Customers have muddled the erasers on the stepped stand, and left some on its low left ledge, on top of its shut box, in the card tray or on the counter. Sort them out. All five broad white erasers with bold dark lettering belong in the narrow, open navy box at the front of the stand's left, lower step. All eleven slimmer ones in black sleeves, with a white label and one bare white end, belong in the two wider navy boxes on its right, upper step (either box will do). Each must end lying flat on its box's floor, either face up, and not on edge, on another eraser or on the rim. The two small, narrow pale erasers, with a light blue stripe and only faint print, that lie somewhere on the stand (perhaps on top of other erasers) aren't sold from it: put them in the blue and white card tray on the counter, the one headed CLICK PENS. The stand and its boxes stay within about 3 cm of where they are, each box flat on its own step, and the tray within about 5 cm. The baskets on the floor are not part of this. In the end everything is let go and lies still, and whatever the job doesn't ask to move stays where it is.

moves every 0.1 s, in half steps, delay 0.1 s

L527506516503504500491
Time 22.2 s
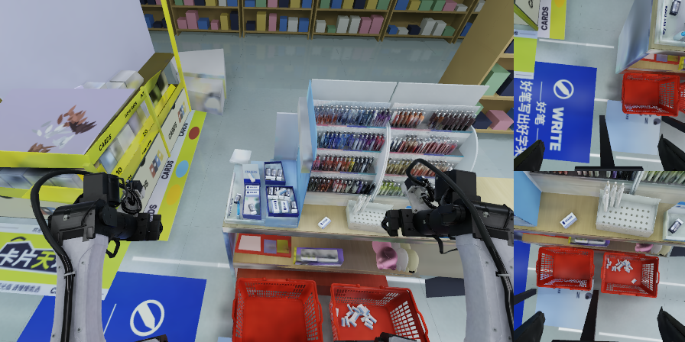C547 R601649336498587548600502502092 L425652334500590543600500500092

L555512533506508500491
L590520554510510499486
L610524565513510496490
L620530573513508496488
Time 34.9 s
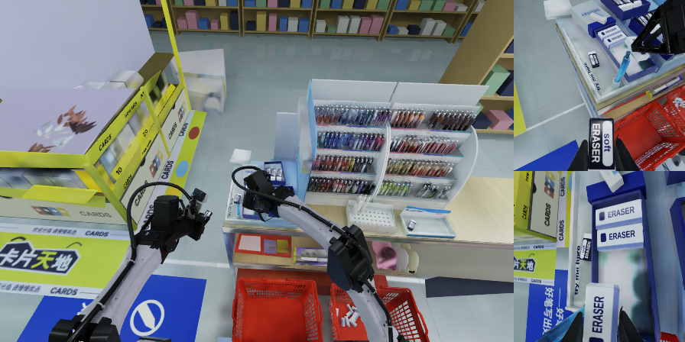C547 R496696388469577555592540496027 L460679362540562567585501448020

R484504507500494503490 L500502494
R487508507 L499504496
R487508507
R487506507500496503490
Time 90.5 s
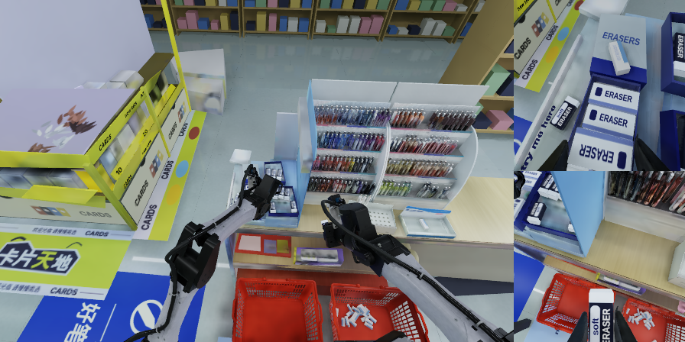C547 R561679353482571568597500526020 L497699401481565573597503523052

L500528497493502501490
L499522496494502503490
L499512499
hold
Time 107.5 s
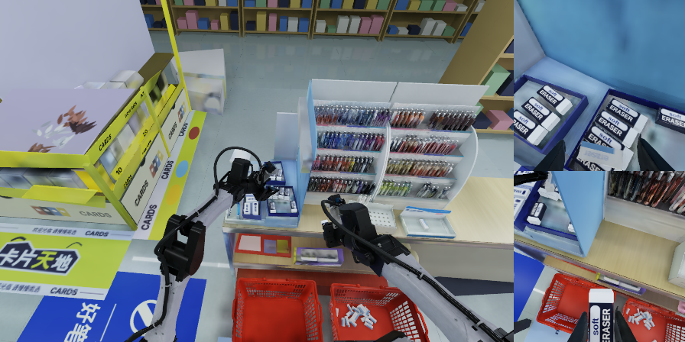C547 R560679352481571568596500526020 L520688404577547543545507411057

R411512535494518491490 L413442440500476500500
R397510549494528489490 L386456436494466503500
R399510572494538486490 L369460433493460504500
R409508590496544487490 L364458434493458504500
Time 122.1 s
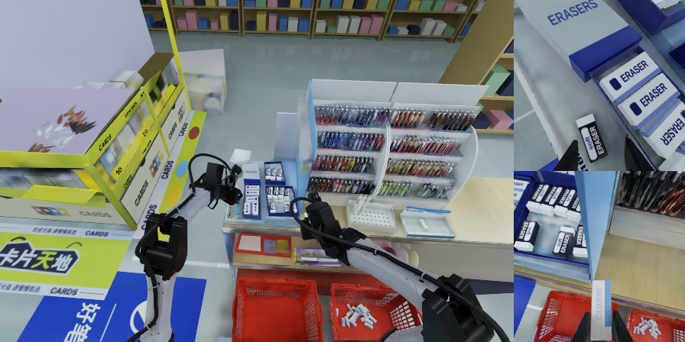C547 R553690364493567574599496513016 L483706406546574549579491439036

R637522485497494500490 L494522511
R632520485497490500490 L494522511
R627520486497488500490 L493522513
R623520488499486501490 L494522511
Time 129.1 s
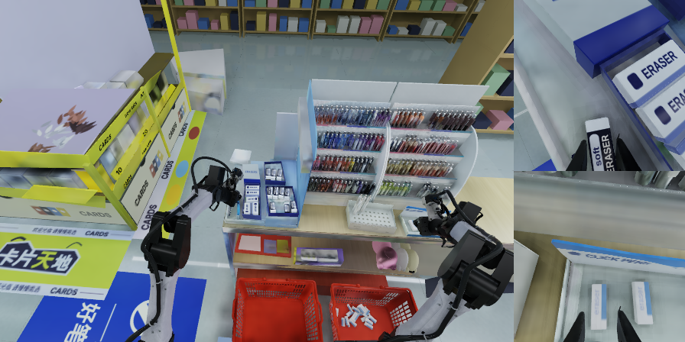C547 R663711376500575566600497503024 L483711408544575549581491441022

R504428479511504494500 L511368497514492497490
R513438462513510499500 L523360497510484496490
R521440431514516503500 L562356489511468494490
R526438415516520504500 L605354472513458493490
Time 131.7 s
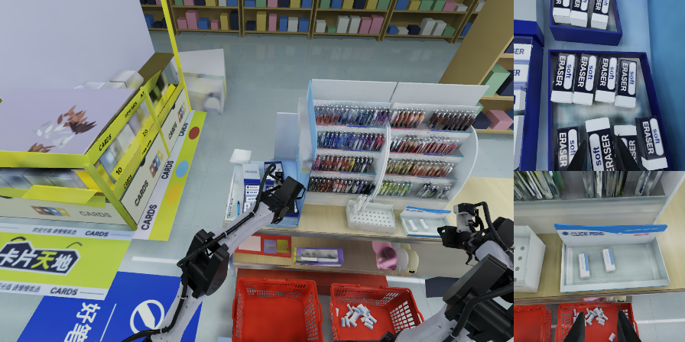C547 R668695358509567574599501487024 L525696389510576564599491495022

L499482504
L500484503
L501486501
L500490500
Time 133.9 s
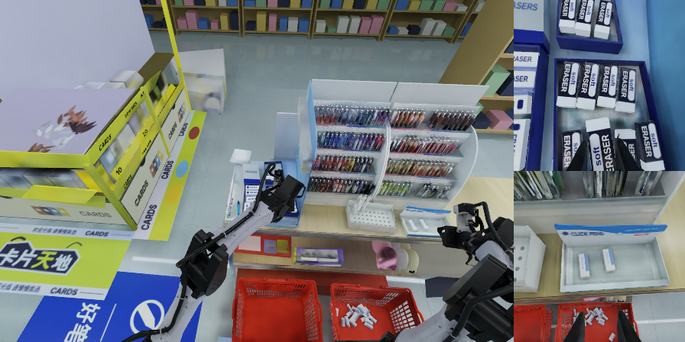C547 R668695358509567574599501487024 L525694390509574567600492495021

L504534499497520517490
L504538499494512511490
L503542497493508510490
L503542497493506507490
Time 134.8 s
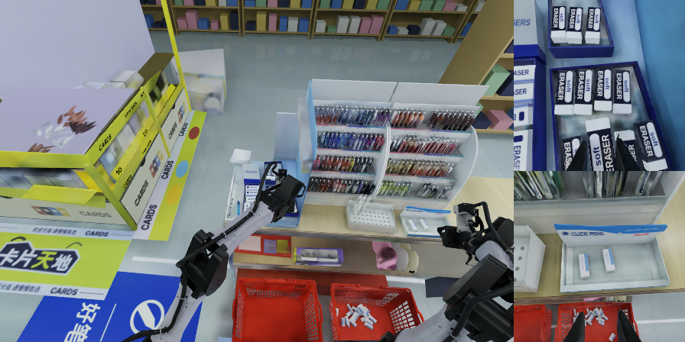C547 R668695358509567574599501487024 L525693390510573568599498487021

L503540497493504504490
L503540497493502504490
L500534497493502504490
L499520499
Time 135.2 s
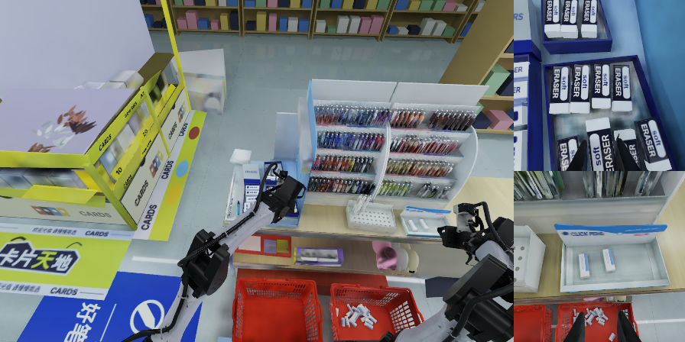C547 R668695358509567574599501487024 L526696390510575566599499485021

L499506499
hold
hold
hold
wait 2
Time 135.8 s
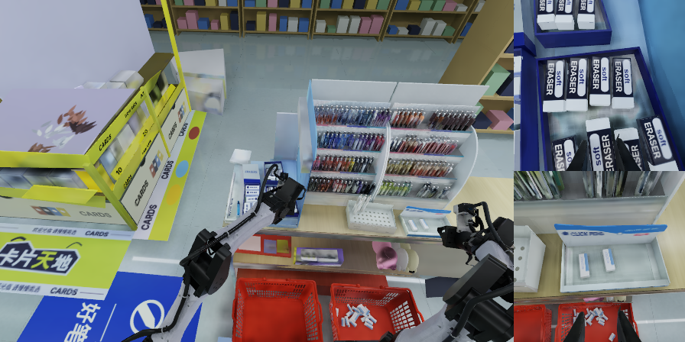C547 R668695358509567574599501487024 L526698390510576565599500484021

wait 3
L499496501
hold
L499496501
L500496503
L499496501
hold
L501496501
L501496501
L501496501503498500514
L501496501503500500509
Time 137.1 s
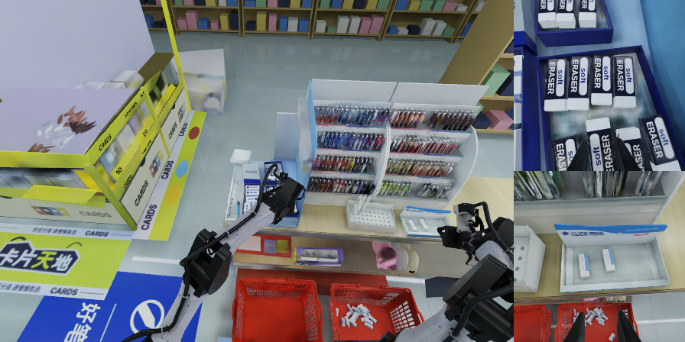C547 R668695358509567574599501487024 L526699390510576564599500484022

L501496501503500500505
hold
hold
hold
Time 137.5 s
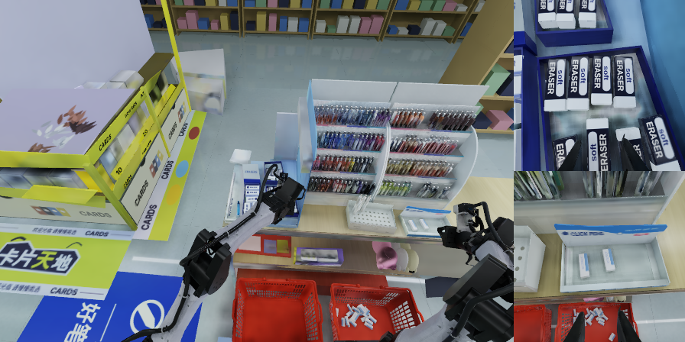C547 R668695357509567574599501487024 L526698390510576564599500484030

hold
hold
L499470499504500496500
L499442496507500493500
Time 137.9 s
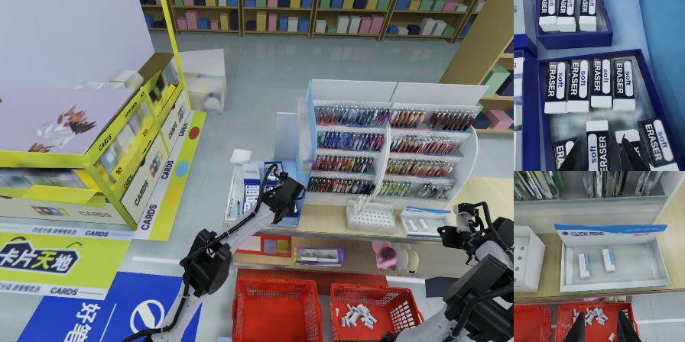C547 R668695357509567574599501487024 L526698390510575565599500485030

L497416494511500489500
L496390493514500486500
L494394491513500487500
L494414491510500490500
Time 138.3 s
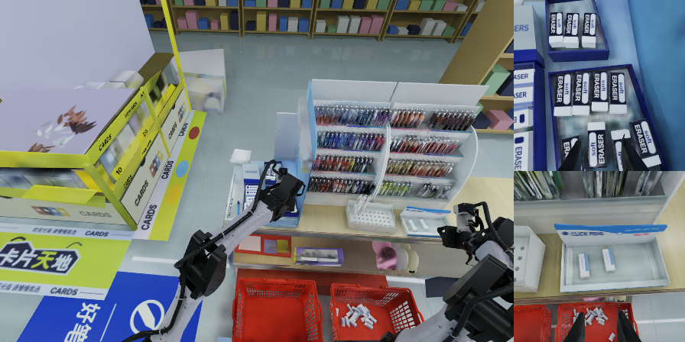C547 R668695357509567574599501487024 L526689390513572569599497485030

L463446477509506494509
L431462464507512499509
L390468446507520501514
L369470439506526503510
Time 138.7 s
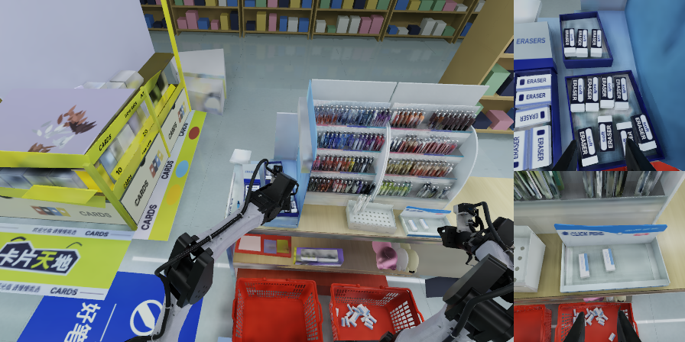C547 R668695357509567574599501487024 L519682387516567572598495483039

L360480430504532504512
L366490427504538504508
L373498426503540506509
L377502425503542506507
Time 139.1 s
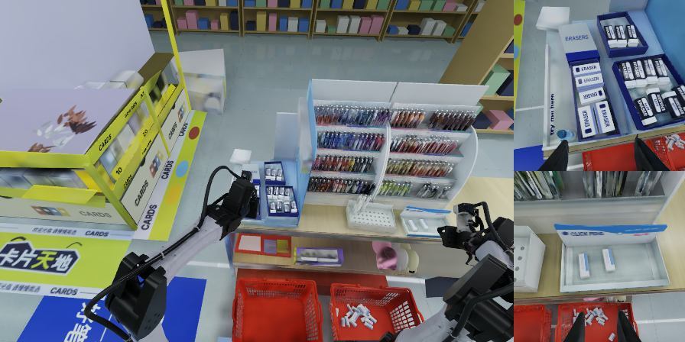C547 R668695357509567574599501487024 L492679378521564574597497474053

L381502426504544504505
L383500425506546503500
L404500432506544503500
L425500436506544503500
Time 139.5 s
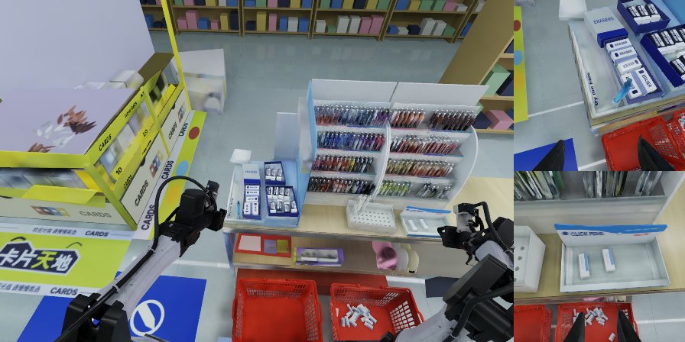C547 R668695357509567574599501487024 L466678368528563572593501464058

L472504452503536500500
L504506467501530499500
L523506477499522496500
L517508483496516496500
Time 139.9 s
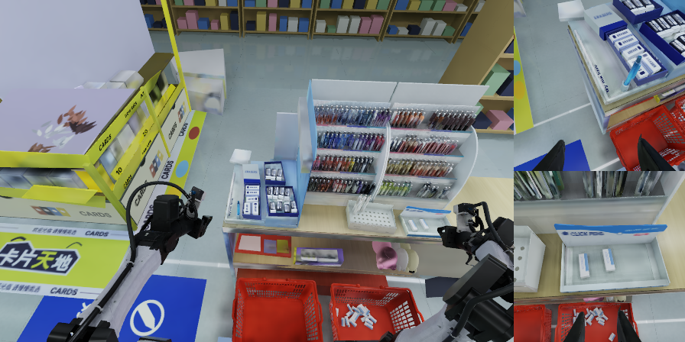C547 R668695357509567574599501487024 L458678363535562570588504453058

L513508484496512496500
L510508484496510496500
L509506489497506497500
L506504492
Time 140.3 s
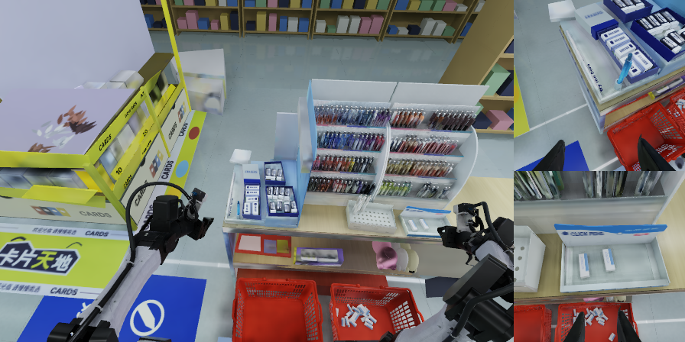C547 R668695357509567574599501487024 L459678362539562568586502449058

L501500496
hold
hold
hold
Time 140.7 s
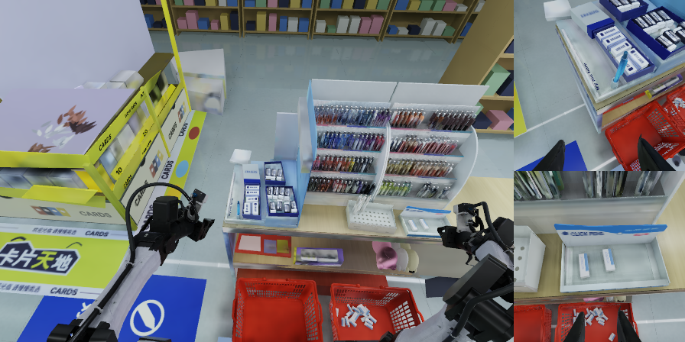C547 R668695357509567574599501487024 L460679361540562567585501448058

hold
hold
hold
hold
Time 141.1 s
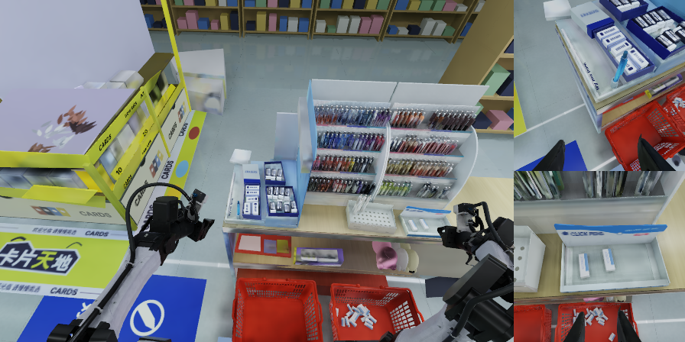C547 R668695357509567574599501487024 L460679361540562567585501448058

hold
hold
hold
hold
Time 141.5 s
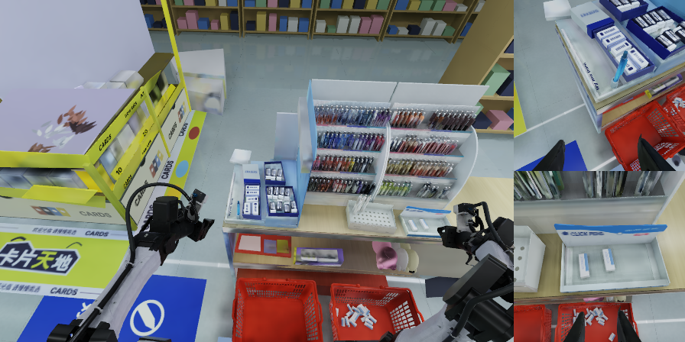C547 R668695357509567574599501487024 L460679361540562567585501448058

hold
hold
hold
hold
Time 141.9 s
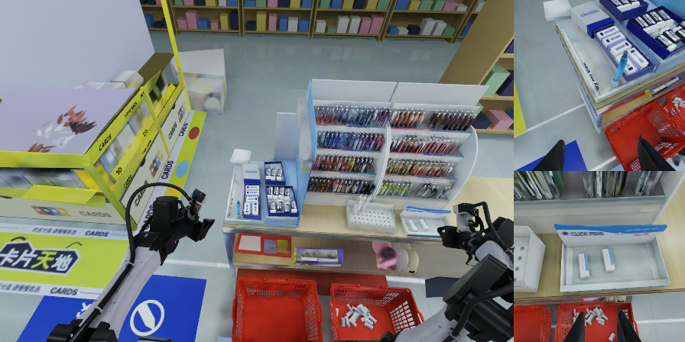C547 R668695357509567574599501487024 L460679361540562567585501448058

done
